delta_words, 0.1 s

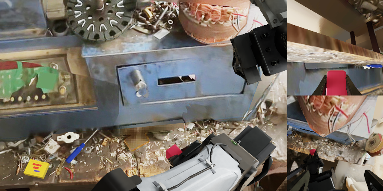R 169 396 350, -14 88 46, 94 -2 33, 92. L 37 673 310, -43 71 55, -79 -1 -61, 28. Camera 712, -5 81 58, 100 6 0

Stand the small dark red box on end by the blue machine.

R right 0 L right 1 up 3 away 2 tipaway 0 close 5
